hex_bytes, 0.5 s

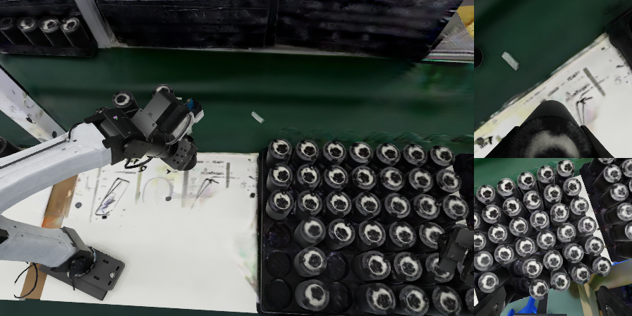R 372 494 64, 18 87 45, 93 0 -37, 95. L -131 673 333, 25 90 35, 78 2 -62, 61. Camera 801, 0 91 41, 100 0 0

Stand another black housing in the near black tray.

800800800800800800000771B6979F7997D48B5CAE
